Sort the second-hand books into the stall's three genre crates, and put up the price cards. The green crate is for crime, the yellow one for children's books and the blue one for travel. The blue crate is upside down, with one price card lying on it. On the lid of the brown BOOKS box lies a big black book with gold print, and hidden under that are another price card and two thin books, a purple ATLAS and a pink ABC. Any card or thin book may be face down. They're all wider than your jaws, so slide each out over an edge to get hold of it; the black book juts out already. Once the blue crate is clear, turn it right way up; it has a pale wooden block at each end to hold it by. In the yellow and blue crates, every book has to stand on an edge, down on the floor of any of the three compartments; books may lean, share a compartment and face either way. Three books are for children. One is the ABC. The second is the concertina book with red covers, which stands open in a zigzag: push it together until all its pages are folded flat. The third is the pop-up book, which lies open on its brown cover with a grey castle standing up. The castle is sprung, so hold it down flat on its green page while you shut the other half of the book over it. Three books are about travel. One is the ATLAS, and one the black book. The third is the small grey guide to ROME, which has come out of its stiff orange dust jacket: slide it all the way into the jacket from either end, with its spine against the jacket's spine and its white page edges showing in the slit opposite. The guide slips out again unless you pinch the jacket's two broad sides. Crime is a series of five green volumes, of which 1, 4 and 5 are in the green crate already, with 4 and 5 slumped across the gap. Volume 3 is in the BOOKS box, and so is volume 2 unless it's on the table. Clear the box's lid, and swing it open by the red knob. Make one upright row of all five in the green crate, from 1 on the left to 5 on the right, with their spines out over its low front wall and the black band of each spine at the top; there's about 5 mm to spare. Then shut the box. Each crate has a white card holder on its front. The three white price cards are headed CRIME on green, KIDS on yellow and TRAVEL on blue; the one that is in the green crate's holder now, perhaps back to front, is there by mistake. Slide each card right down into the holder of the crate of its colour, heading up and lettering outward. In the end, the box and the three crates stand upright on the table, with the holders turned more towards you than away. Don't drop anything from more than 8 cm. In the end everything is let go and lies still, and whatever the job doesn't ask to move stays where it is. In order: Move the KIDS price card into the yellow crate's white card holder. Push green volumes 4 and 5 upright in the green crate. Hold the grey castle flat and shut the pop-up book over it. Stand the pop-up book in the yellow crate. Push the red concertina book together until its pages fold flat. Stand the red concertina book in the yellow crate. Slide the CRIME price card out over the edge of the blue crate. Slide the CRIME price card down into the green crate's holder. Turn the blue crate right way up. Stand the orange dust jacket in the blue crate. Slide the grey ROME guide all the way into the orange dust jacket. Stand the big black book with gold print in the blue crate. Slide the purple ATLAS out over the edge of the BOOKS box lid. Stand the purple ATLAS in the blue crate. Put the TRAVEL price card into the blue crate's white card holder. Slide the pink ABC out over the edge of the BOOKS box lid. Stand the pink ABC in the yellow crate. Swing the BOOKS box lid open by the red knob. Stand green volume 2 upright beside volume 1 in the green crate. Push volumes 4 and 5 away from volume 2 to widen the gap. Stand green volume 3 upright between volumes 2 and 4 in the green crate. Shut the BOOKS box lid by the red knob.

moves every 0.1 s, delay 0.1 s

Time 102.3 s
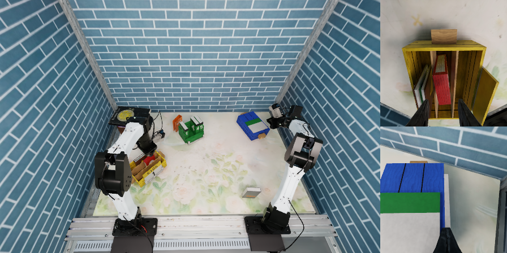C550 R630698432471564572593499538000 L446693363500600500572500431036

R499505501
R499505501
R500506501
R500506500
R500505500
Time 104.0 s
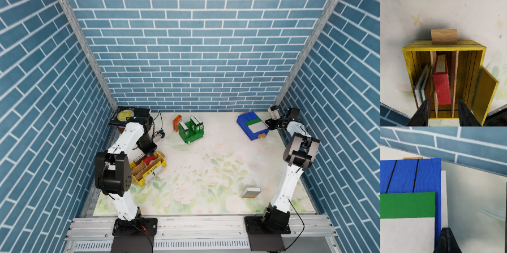C550 R630704434470563572593502537000 L446693363500600500572500431036

R495506503
R494506502
R494506501
R493507501
R493507500
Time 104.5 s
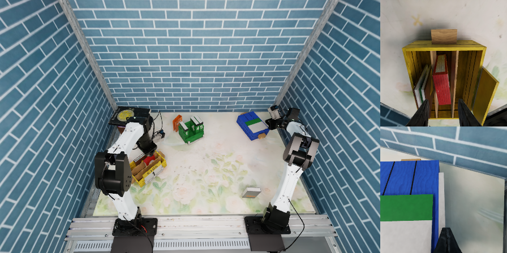C550 R630704435471561573593501537000 L446693363500600500572500431036

R493507500
R494507500
R497507499
R500506498
R503505498
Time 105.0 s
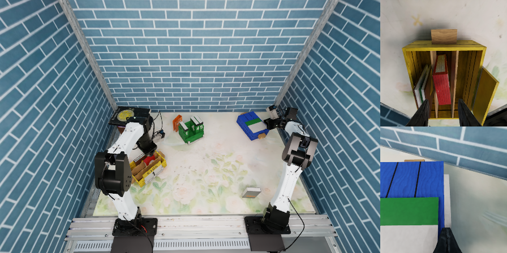C550 R628705436470562572593501538000 L446693363500600500572500431036

R502503498
R502502499
R502502499
R502502498
R502502498
R502502498
R501502499
R500502499
R500502499
R500502499
R501502499
R500502499499500500540
R500502499499500500540
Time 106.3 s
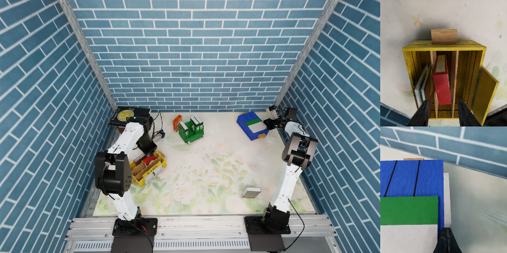C550 R628705436471562573593500537007 L446693363500600500572500431036

R499502498498500501540
R497502498498499501533
R496502498498499501525
R495502498498498501509
R494502499
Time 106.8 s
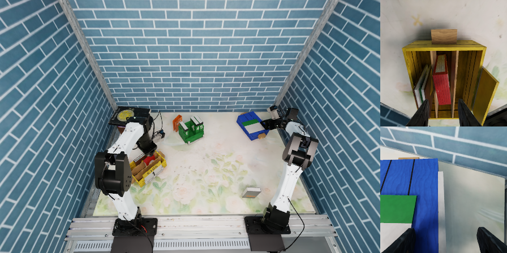C550 R630705436472563573594500535071 L446693363500600500572500431036

R495502499
R496502500
R496501501500498500481
R496501501501499500481
R499501502501500499489
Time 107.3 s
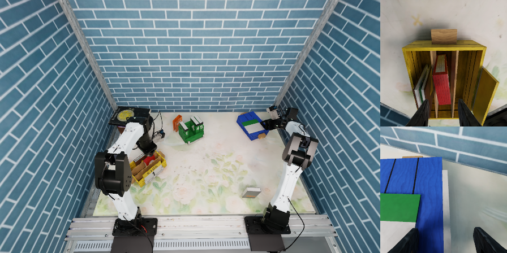C550 R628705435470563571593503537058 L446693363500600500572500431036

R504501502
R504501502
R504501502
R504494502
R504487501
R503481500
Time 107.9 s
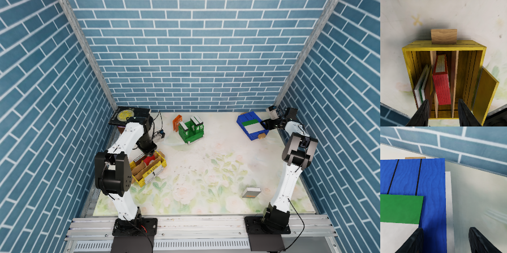C550 R628705435469563571592502538053 L446693362500600500572500431036

R502475501
R503476500
R503476501
R503476503504500500500
R503476503504500500500
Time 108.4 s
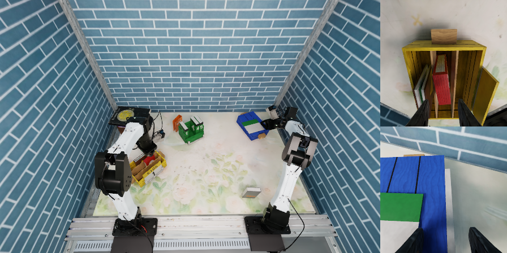C550 R628705435471566570593503537052 L446693362500600500572500431036

R502476503504500500500
R502476503504500500500
R503476504504500500500
R503477504505500500500
R502481503504500500500
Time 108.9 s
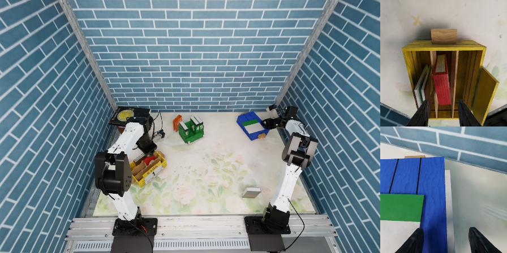C550 R628704435471566570593503537052 L446693362500600500572500431036

R500487501503499500500
R499488501503499500500
R499488501503499500500
R499488501
R500490501
R500494501
